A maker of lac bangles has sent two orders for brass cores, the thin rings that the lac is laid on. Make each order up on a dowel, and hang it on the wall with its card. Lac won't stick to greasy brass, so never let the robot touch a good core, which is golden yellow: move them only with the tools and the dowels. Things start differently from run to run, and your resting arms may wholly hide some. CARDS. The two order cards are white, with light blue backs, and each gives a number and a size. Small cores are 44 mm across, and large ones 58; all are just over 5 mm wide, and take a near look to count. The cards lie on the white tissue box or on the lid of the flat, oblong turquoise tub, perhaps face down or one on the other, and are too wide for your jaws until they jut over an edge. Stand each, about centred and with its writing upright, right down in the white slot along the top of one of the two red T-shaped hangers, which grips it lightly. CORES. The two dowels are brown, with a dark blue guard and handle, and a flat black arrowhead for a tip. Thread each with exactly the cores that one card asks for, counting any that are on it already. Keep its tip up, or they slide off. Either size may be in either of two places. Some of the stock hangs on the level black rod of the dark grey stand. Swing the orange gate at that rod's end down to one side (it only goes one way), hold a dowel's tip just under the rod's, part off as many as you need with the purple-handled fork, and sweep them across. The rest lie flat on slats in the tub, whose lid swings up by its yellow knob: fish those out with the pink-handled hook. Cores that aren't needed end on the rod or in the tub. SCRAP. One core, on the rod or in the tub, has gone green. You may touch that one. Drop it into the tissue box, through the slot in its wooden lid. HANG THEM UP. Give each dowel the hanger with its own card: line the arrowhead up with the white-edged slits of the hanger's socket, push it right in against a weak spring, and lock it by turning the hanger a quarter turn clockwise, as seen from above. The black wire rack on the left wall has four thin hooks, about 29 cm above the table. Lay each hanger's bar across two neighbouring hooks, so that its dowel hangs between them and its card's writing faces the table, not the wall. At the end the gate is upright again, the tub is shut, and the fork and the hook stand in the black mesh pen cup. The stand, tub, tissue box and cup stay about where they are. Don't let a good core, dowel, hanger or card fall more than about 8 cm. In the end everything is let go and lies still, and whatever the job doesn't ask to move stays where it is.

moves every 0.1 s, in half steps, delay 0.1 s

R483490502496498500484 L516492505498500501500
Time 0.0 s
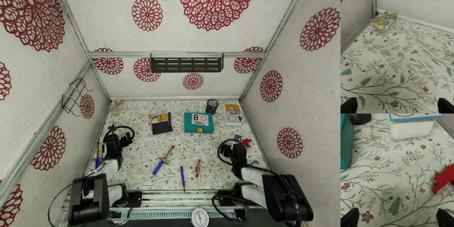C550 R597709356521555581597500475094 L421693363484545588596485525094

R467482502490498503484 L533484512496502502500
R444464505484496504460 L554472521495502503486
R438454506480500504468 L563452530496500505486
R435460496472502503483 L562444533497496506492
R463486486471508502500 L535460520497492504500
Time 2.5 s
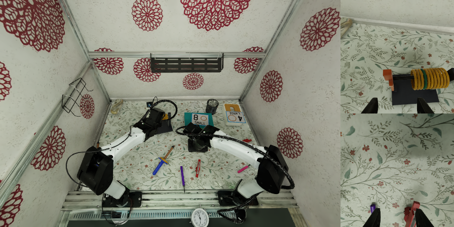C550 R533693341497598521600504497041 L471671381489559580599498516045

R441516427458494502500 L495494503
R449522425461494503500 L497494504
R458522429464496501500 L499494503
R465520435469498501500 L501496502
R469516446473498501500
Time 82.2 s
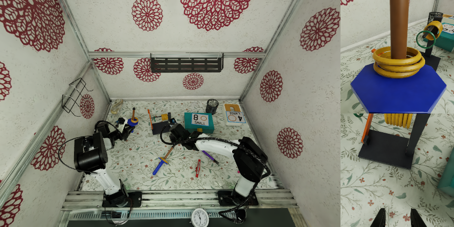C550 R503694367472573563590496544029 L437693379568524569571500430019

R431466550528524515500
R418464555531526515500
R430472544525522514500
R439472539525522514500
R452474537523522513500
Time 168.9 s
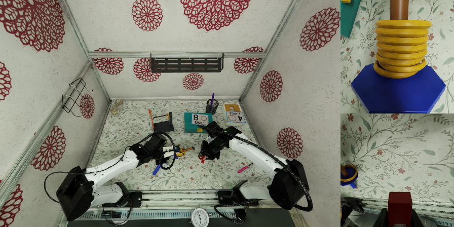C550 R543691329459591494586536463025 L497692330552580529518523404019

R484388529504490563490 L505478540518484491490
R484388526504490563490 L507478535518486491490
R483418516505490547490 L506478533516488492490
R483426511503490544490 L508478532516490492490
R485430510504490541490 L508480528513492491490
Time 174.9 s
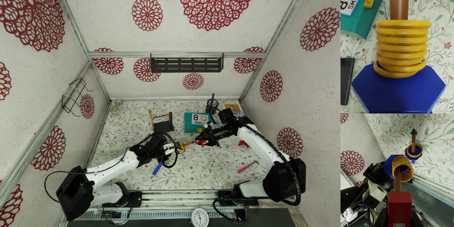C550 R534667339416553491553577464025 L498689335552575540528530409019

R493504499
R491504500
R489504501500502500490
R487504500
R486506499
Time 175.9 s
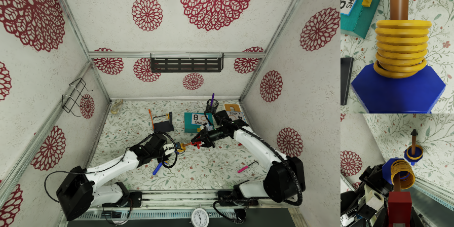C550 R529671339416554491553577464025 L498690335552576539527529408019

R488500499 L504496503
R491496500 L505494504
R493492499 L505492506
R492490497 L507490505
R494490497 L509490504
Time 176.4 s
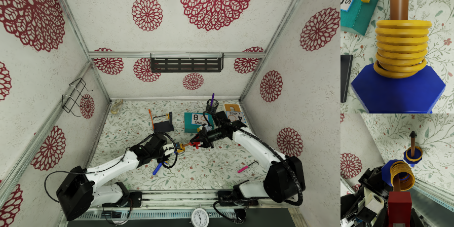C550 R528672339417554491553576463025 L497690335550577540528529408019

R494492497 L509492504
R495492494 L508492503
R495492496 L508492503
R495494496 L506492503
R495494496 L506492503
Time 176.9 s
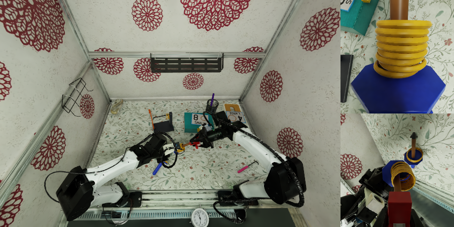C550 R528672340417555493553576463025 L497690335550577540528529409019

R495494496 L506492503
R495494496 L506492503
R495494496 L506492503
R495494496 L506494503
R495496496 L507494501
R495496496 L507494501
R495496496 L507494501
R495496496 L505494502
R495496496 L507494501
R495494494490504503490 L505494502511496499490
R493492490481508503490 L506492503520490499490
R493492490469516501490 L505494504531480499490
R494494492460520501490 L505494504539474502490
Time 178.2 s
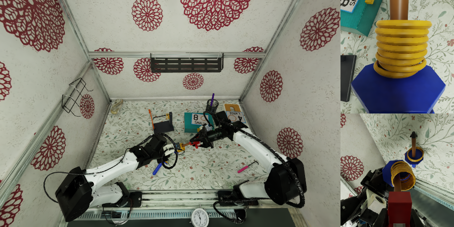C550 R528671339417555493552575458025 L497690335549575545530533411019

R493494495453524500490 L502496508547470503490
R494494497453526500490 L501494511548468502490
R493492499451528501490 L499492512551466502490
R492492502451530501490 L498490513551464502490
R493490504451530501490 L496488514552464504490
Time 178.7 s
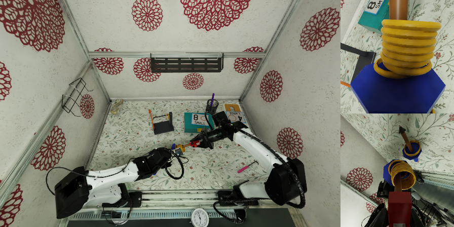C550 R528672338417555493545558432025 L498691334538560570543555429019

R493490504451530501490 L496488514552464504490
R493490504452530503490 L495486512549466503490
R492490502452530503490 L494486510548466504490
R492488502462522504490 L493484508536476504490
R493490499472514503490 L494486505524484503490
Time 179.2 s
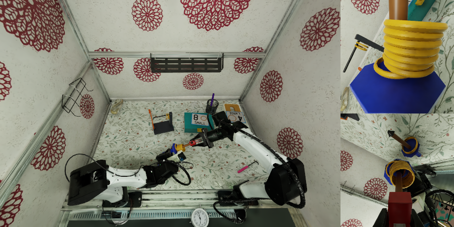C550 R528672339417555495529534410025 L498692336521537591553574458019

R494490497482506505490 L495486503514492504490
R494492497488502504490 L498488501509494504490
R495494496491500505490 L499490498506496503490
R495494496493500504490 L499492498505496502490
R495496496493500504490 L499494498505496502490
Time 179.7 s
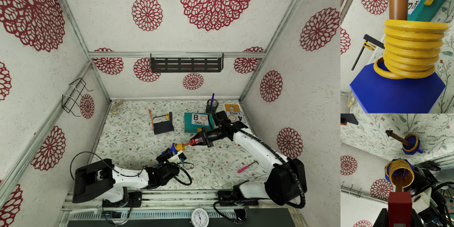C550 R528671339416554495525530408025 L498691336519534592554575462019

R495496496493498504490 L501494497505496502490
R497498495495498503490 L501494497505496504490
R497498495495498503490 L502496499
R497500495494498501490
R498500496
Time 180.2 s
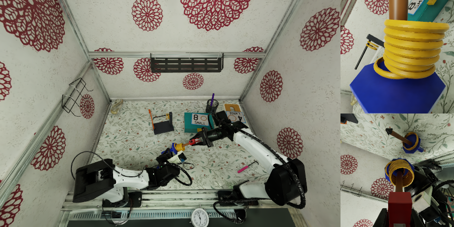C550 R527671339416554495525530408025 L497691336517531593554577465019

R498500496
R498500496
R498500496
R498500496
R498500496
R498500496
R498500496
R498500496
R496500497494500501530
R498500496494500501530
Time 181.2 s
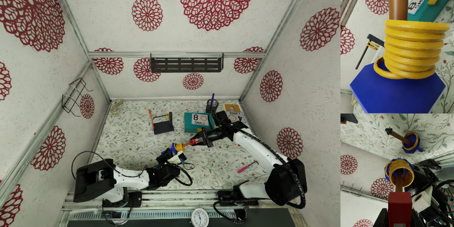C550 R527671339416553494525530408028 L498690336517531594554577465019

R500502500496500500521
R512508514498506496500 L477518503498496510490
R513510516499508494500 L472522503497494511490
R510508515502506495500 L473522501497496511490
R508506511502506495500 L475520500498496510490
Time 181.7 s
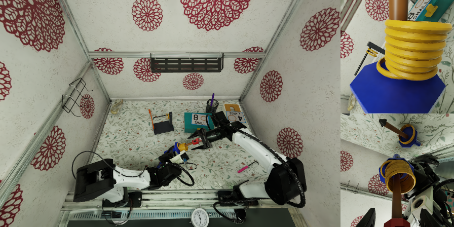C550 R525670337414551490527527408053 L501688336521530593555575463019

R507504510504504495500 L478518500497496508490
R506502508504504495500 L482512500498496505490
R504502507 L490504503
R502500504 L494500501
L496498502
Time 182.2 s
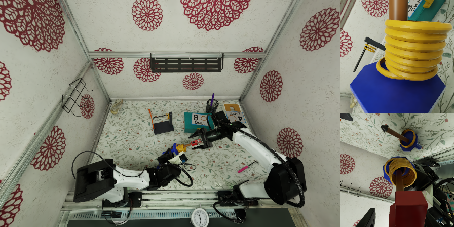C550 R526671338415553492526527407053 L499691335519532593552577463019

R510490502 L498496501
R519482501 L498496501
R541468501 L498496501
R559460496 L498496501
R570454490499494503500 L498496501
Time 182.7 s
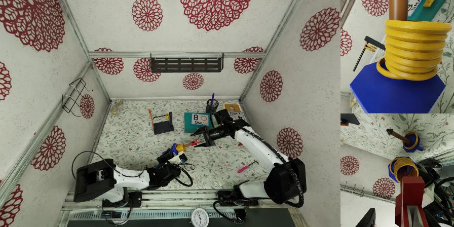C550 R531668341416554496523528407053 L499691335519533593553576463019

R572454482496490502500 L498496501
R554466474493488504500 L498496501
R541474470491488505500
R522494473497482504500
R510508485505478504500
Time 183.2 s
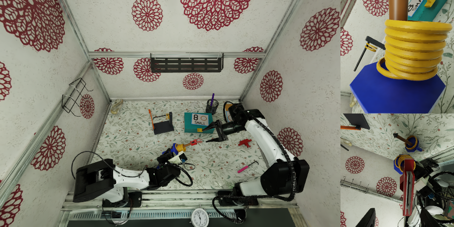C550 R544660343417556497523530407053 L499690335518532593553576463019

R506526503517470502506
R509536518527466499506
R515538528535462497500
R519540531541458496500
R519538531544458493500
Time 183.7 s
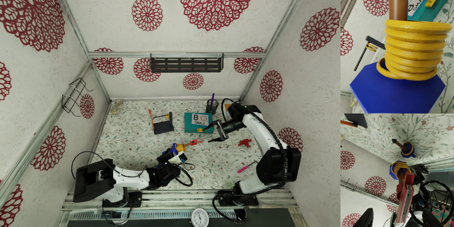C550 R547665347419558491538540416059 L498690336518532593553576463019

R520540530544456493500
R520538530544456493500
R521538532544456493500
R520538530541456492500
R520536530541456492500
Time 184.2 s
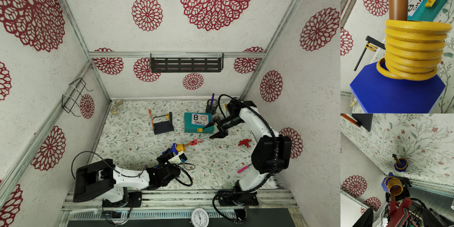C550 R551671355425565489557557441059 L498690336518532593553576463019

R519536533541456492500
R521536532541458492500
R519536533541458492500
R520536534543456491500
R521534539543456491500
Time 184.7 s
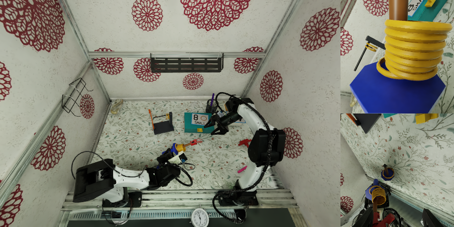C550 R555677363431572489571564472059 L498690336518532593553576463019

R520534542543456491500
R520534542543456491500
R519532540541456492500
R521532539541456492500
R520530542541456492500
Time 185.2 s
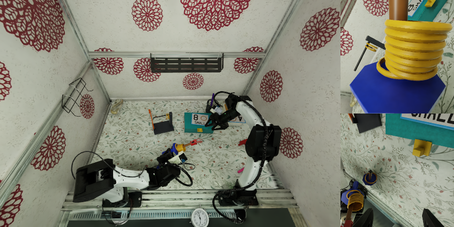C550 R558681371438578493578562506059 L498690336518532593553576463019

R520530542543456491500
R518528543543456491500
R518528543543456491500
R519528544541456492500
R519526544541454492500
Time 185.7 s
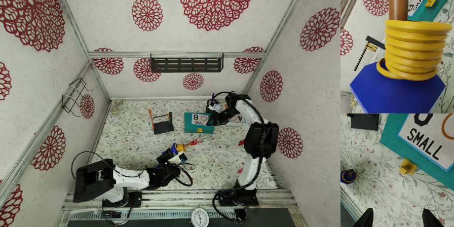C550 R562684379444583500576551540059 L498690336518532593553576463019

R519526544541454492500
R517524545541454492500
R516524543541456492500
R517522545543456491500
R516522543543456491500
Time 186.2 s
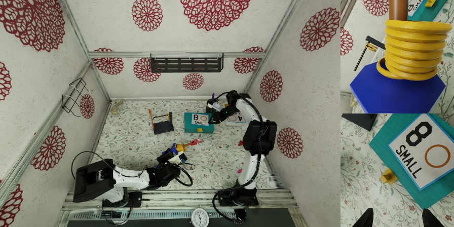C550 R566687388448585509564532570059 L498690336518532593553576463019

R511518533530466493500
R508516532527468495500
R506514529525470496500
R508516528525472496500
R505516518517478498500
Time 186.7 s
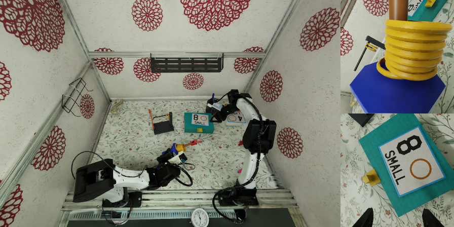C550 R569688394450585515552516584059 L498690336518532593553576463019

R504514516514480497500
R502514517514480497500
R503514519514480497500
R505512518514480497500
R503514514511484499500
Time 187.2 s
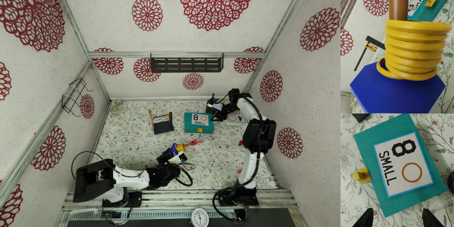C550 R570687397450585519544505590059 L498690336518532593553576463019

R501514511509486500500
R499514507504490500500
R497516504503492501500
R496516502501494502500
R496516500
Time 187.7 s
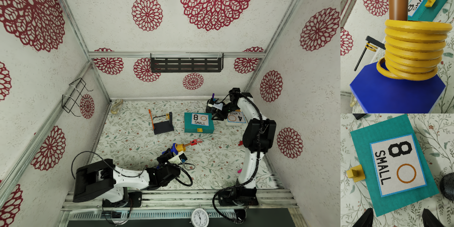C550 R571687399451584522539499592059 L498690336518532593553576463019

R496516500
R496518497
R496516497
R496512497
R495508496
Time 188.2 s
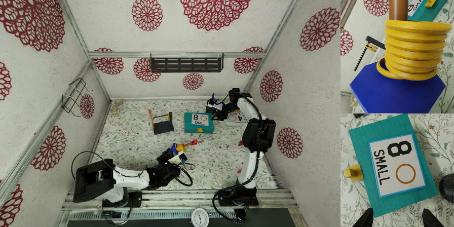C550 R571688400451584521538498593059 L498690336518532593553576463019

R495504496
R495504496
R496502497
hold
hold
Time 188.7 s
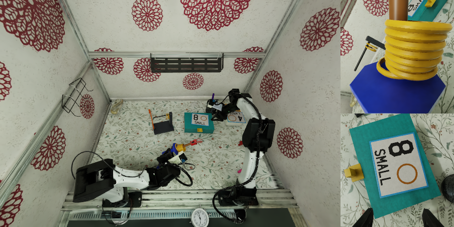C550 R571689399450584521537499593059 L498690336518532593553576463019

hold
hold
hold
R481506503498496501500
R463510508499494503500
R439516517502488504500
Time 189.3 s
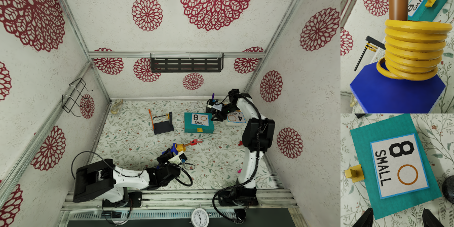C550 R570690399449584520537501593059 L498690336518532593553576463019

R417514523505486504500
R405510530507484505500
R428498527506490503500
R432498529507492505500
R429500528505492506500
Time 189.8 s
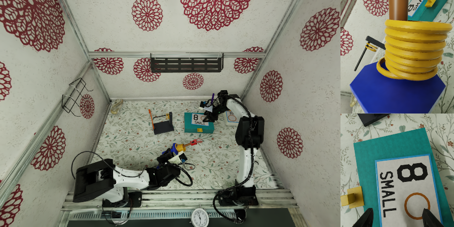C550 R555696402446583513526502597059 L498690336518532593553576463019

R417506532505488506500
R428504527505490504500
R425504521503490505500
R433502519503492505500
R435502523503492505500
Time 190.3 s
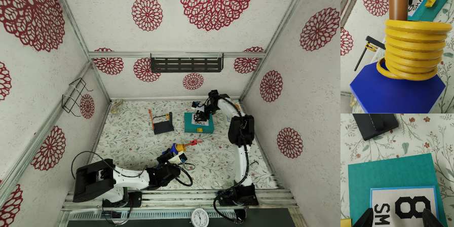C550 R544700406443581511519501598059 L498690336518532593553576463019

R441504517502494504500
R455510508
R470512502
R480510504501500502500
R485514506
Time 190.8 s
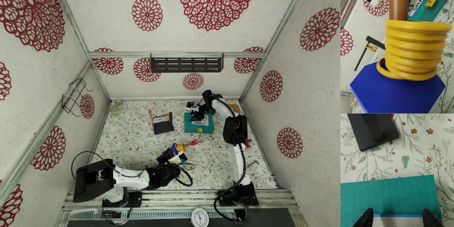C550 R536703408441580509515499599059 L498690336518532593553576463019

R488520502
R488524499
R488522499
R488520499
R487514500
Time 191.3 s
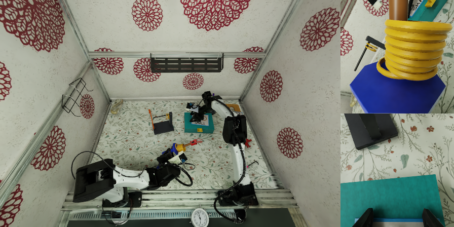C550 R536706409441580510515499599059 L498690336518532593553576463019

R488510499
R492508497
R493508499
R495508498
R495506498
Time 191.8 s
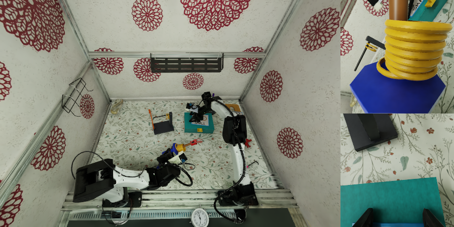C550 R535707409439579510515499599059 L498690336518532593553576463019

R497506499
R499506498
R502506499
R503506501
R502506499
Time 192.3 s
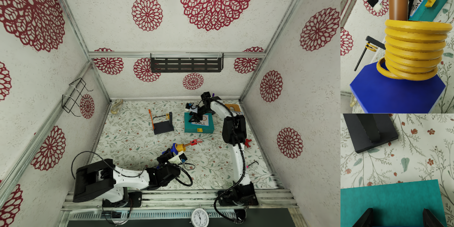C550 R534707409439579510515500599059 L498690336518532593553576463019

R502506499
R503506501
R502506499
R502506499
R502506499
R502504499
R500504500
R500504500
hold
R500504500
R506504499
R512504496499500498500
R523502501499508498500
R532504506496516497500
R543504509496524497500
R549502512496530497500
R558502515498534496500
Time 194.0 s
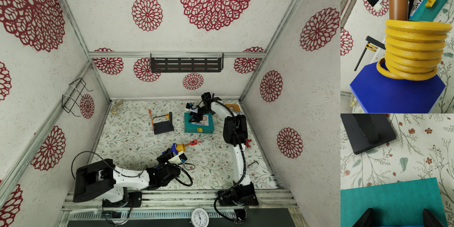C550 R534707409439578512520500598059 L498690336518532593553576463019

R567502519497536495500
R577502522498538492500
R585502523498542492500
R588502521495542491500
R584502519495542491500
